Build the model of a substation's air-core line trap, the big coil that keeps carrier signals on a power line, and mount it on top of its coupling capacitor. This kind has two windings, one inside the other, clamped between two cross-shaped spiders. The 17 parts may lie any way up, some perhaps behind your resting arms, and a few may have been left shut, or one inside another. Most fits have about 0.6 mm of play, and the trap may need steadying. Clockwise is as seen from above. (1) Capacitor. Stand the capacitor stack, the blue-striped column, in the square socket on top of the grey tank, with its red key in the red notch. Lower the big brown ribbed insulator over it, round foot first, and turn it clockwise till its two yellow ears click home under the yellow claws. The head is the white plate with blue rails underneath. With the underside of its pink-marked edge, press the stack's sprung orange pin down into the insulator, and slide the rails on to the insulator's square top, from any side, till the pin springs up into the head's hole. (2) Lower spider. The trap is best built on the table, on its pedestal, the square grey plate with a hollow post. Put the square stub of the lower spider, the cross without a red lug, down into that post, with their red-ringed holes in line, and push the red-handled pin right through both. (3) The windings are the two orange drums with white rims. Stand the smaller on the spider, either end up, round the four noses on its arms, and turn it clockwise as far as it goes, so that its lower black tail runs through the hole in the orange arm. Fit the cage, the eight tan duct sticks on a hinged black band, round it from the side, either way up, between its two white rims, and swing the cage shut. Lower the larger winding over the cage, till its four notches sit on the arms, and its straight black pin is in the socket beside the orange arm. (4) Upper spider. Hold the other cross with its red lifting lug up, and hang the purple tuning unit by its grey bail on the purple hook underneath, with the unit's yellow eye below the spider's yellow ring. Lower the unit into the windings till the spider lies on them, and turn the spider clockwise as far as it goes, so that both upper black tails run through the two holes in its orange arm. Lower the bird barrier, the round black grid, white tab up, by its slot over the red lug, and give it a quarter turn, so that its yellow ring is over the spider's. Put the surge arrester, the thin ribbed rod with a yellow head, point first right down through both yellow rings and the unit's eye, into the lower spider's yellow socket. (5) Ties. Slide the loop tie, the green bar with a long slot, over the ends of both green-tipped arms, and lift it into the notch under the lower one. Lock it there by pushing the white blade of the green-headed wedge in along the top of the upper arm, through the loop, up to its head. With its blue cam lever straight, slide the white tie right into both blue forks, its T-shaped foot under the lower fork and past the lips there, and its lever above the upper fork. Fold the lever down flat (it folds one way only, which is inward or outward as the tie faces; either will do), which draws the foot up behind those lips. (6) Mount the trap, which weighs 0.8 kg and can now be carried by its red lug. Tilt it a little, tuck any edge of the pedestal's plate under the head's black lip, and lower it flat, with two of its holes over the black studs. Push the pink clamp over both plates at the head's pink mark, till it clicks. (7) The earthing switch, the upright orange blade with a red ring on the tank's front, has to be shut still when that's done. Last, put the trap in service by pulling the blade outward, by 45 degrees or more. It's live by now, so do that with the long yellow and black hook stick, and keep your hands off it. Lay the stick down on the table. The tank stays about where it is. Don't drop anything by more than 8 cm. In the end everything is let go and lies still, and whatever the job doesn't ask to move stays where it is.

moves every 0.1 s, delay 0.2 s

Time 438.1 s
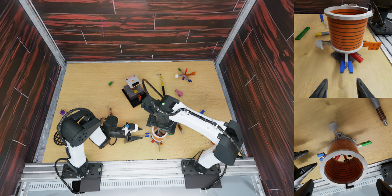C559 R521701323501600500595499468093 L497724325596529504504500400046

R500496500 L498497497
R500496500 L498497497
R500496500 L498497497
R500496500 L498497497
R500496500 L498497497
R500497500 L498498498
hold
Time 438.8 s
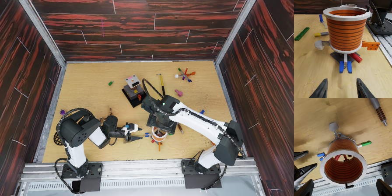C559 R521700323501600501595500468093 L497724324596528503503500400046

hold
hold
hold
R497487501502499503460 L496491507499498500500
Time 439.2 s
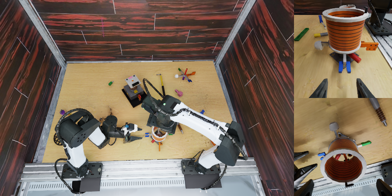C559 R521700323500600501595500468093 L497724324596528503503500400046

R494473503504499505460 L492481514498497501500
R491467502506497507460 L488479520496494503500
R490469500506495508478 L488484521493493505500
R492475498504494506488 L487494519489492507500
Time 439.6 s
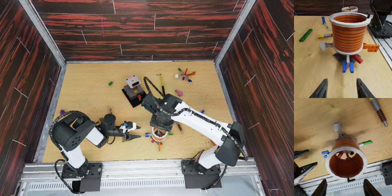C559 R519695324496600504595505469049 L495719327596528506506501400046

R491477498504493506500 L486500518486492508500
R487483499504491506500 L485500518486491508500
R485488498504490507500 L486498519487490507500
R483492498504489507500 L486497518487489507500
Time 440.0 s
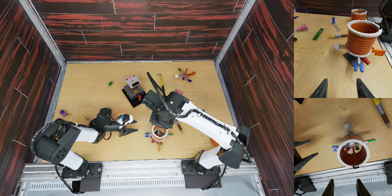C559 R517685323489599510596514474033 L490714333594532512515495401046

R480492499504488509500 L485497519488488507500
R471494500506484512500 L479495525486484509500
R463496500507481514500 L472493530485480510500
R468498500505484512500 L478495523488484508500
